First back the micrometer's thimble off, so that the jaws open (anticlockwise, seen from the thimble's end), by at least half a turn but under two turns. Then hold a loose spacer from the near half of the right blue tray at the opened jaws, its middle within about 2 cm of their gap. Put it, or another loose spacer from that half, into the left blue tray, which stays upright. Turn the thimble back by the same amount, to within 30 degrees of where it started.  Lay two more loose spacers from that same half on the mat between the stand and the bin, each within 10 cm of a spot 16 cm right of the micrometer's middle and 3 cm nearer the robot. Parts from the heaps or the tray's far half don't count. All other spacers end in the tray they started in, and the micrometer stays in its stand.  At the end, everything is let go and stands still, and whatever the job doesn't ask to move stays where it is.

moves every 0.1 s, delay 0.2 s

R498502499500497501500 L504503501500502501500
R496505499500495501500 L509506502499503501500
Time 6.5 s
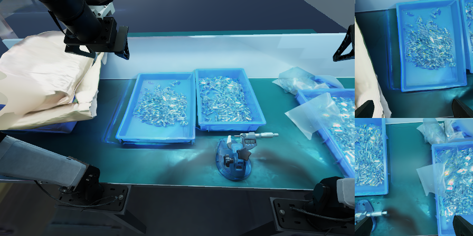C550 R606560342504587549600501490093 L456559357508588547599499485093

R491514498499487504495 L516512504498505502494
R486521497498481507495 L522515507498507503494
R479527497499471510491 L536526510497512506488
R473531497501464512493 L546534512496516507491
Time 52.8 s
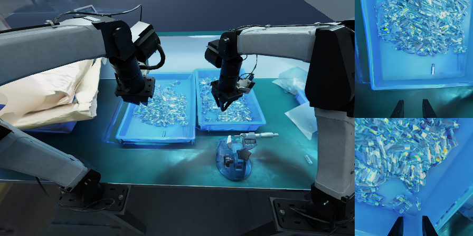C550 R539620362498600496538497408023 L471598350502597525599501489024

R500527492496502496495
R501515496497501497500
R500512498498500497500
R500512498498500497500
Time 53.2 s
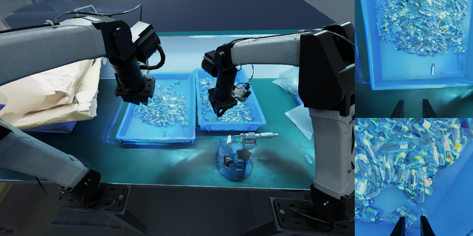C550 R538628361498600495533496406019 L471598350502597525599501489024

R500512498499500497500
R500510499
R501505500
R503504499
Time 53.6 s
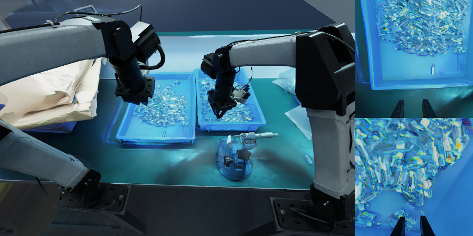C550 R537630361499600494532495406019 L471598350502597525599501489024

R503503500
R502502500
hold
hold
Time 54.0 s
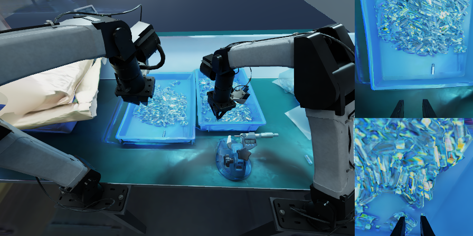C550 R538631361500600494532495406019 L471598350502597525599501489024

hold
hold
R500501498
R499503496499500500500
R499502496
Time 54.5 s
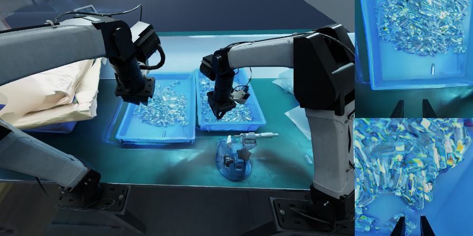C550 R538631361501600494533494406019 L471598350502597525599501489024

R499500498
hold
hold
hold
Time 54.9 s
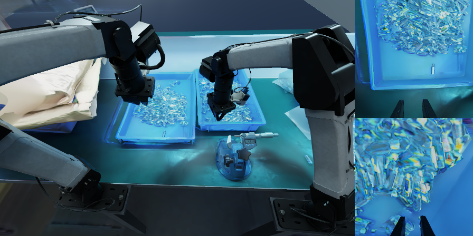C550 R538632360501600494533494406019 L471598350502597525599501489024

hold
R500501500
R500503499499500500500
R501506498497500499500
R501510497497500499500
R501511497497500499500
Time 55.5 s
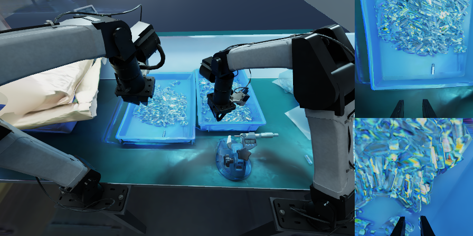C550 R538633360501600493533493406019 L471598350502597525599501489024

R501509497497500499500
R501508498497500499500
R501507498
R500504499
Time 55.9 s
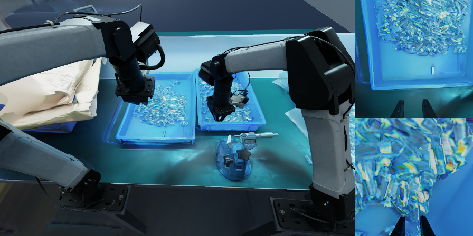C550 R538636359503599490532490406019 L471598350502597525599501489024

R500502499
R500502499
R500502499
R500502499
R500502499
R500502499
R500502499
R500502499
R500502499
R500502499
R500502500
R500502499
R500502500499500500481
R500502500499500500481
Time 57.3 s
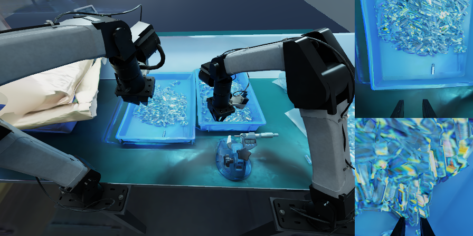C550 R539637358503599490532489406019 L471598350502597525599501489024

R500502500499500500488
R500502500499500500489
R500502500500500500489
R496500500501499500490
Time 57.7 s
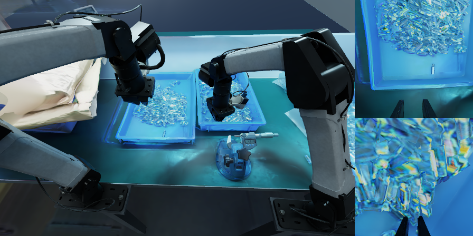C550 R538637358503599490532489406012 L471598350502597525599501489024

R492499499502498500490
R490498498502497500490
R488497497502497501490
R489497497502497501490
R490497498501498501490
R490492499502498502490
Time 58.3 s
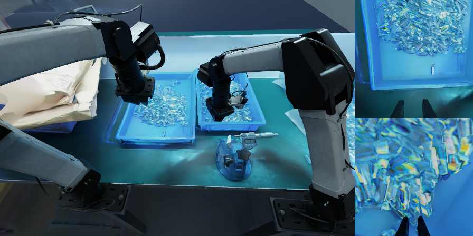C550 R538637358505599490533489406012 L471598350502597525599501489024

R490487501504498503490
R489476503506498505490
R487465505509498507490
R486449508513498509490
R485433511517499512490
R508410513519497511490
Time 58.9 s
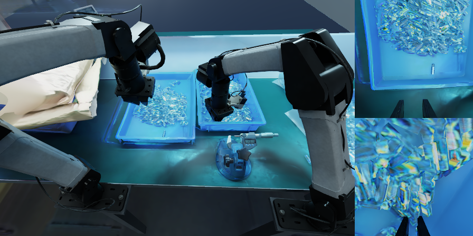C550 R537636358504599491534490407012 L471598350502597525599501489024

R532398511519495510492
R557422502513483506492
R573450498510472502492
R579475486505461497492
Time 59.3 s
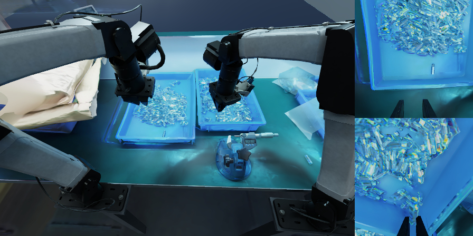C550 R540616360494600503537505407009 L471598350502597525599501489024

R578484481503453495492
R575476480508450495492
R574467479513449495492
R567467473518450491492
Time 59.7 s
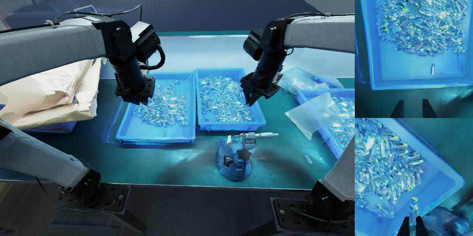C550 R566611356495600501563504422009 L471598350502597525599501489024

R562472467521452486492
R552484460524457481492
R547492456525462478492
R539516450517466479492
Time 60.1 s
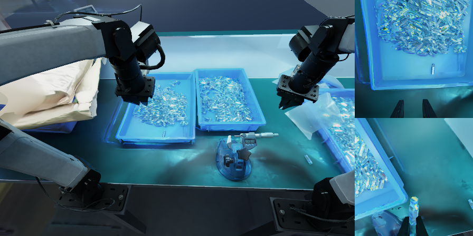C550 R587606346498599514590508457009 L471598350502597525599501489024

R534536448509470480492
R524544452499475486492
R517540458494479491492
R509530474491485497492
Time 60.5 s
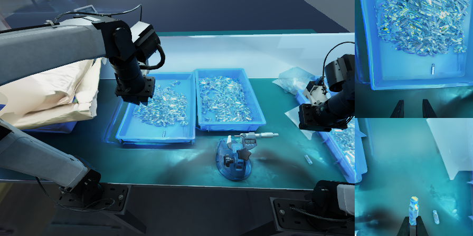C550 R598616329506595529599498486009 L471598350502597525599501489024

R503526483489489500492
R499523490488493503492
R499522490488496504492
R499515493492498503492
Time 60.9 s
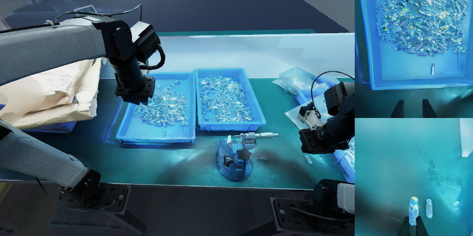C550 R601629319505599513600495501009 L471598350502597525599501489024

R500508496496499502492
R500504498499500501492
R500503499499500501492
R501501500501500500516
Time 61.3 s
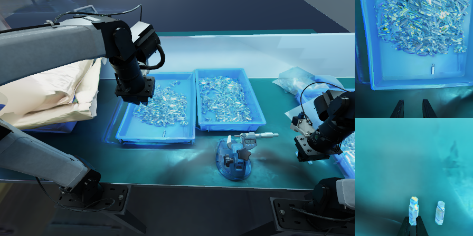C550 R600636315500600498600500503009 L471598350502597525599501489024

R501498502503500500516
R502497503504500500512
R502496504504500500500
R502496504504500500500
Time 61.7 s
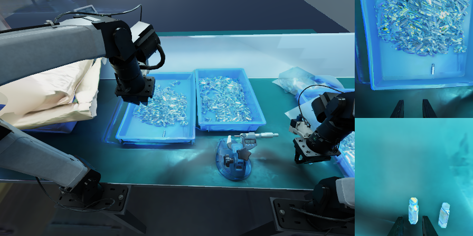C550 R599637314499600495600501503024 L471598350502597525599501489024

R502496504504500499500
R501496504504500499500
R501496503503500499500
R501497502
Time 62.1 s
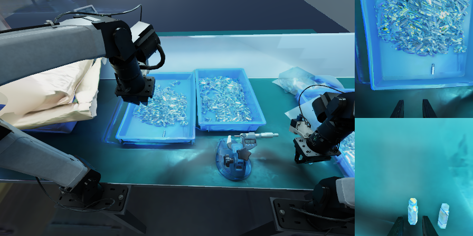C550 R600637314499600496600501503024 L471598350502597525599501489024

hold
hold
hold
hold
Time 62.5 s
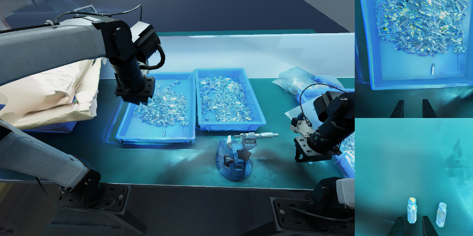C550 R600636314500600498600501504024 L471598350502597525599501489024

R502482503503500499500
R504464505507500498500
R509442509511503498500
R514429516514506498500
R518426519516509499500
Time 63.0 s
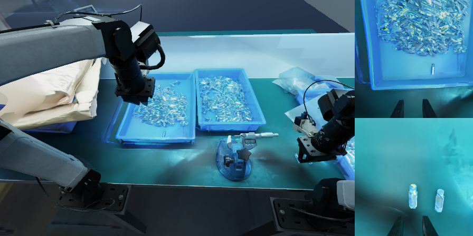C550 R600630313500600500600500503024 L471598350502597525599501489024

R520428520518512501500
R513452515513508501500
R505475510507503501500
R499491505
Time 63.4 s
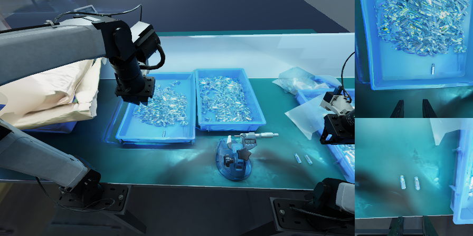C550 R606608317502599515600499491024 L471598350502597525599501489024

R500493504
R500493504
R501493504
R501495504
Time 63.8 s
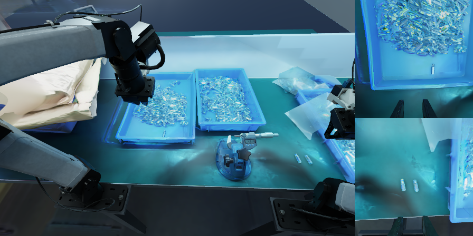C550 R606605318502598518599500489024 L471598350502597525599501489024

R500498502
hold
hold
hold
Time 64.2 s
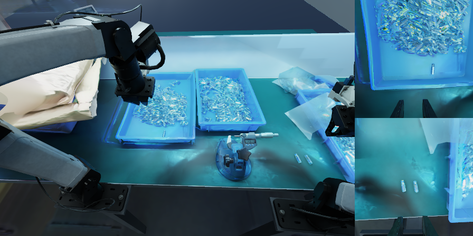C550 R607604318502598519599500489024 L471598350502597525599501489024

hold
hold
hold
hold
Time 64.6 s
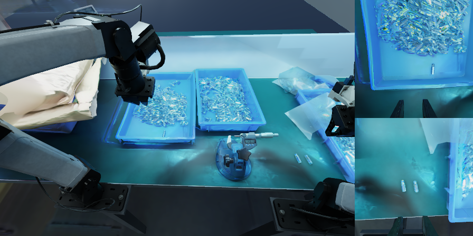C550 R607604318502598519599500489024 L471598350502597525599501489024

hold
hold
hold
hold
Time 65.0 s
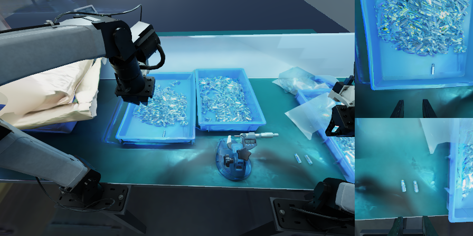C550 R607604318502598519599500489024 L471598350502597525599501489024

hold
hold
hold
hold
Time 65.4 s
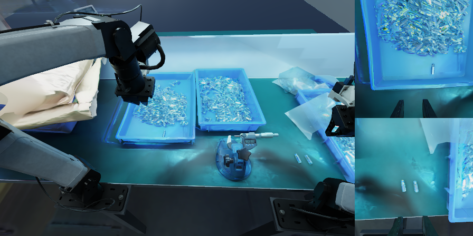C550 R607604318502598519599500489024 L471598350502597525599501489024

done
